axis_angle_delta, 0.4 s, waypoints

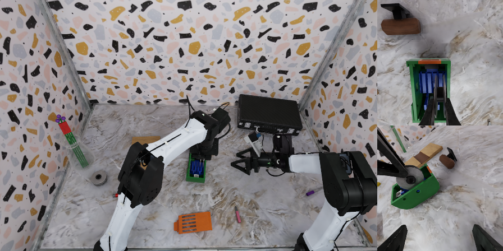R 359 -142 86, 30 86 -41, 79 -47 -40, 84. L 355 2 112, 25 -3 -97, -11 -99 1, 14. Camera -136 88 848, 66 -4 -75, -2 -100 3

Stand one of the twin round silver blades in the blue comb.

right position: 0.0 0.0 -0.1; rotation: 0.18 0.98 0.11 0.6; gripper: 8.4
left position: -0.2 0.2 -1.1; rotation: 0.93 -0.36 -0.03 0.8; gripper: 0.0
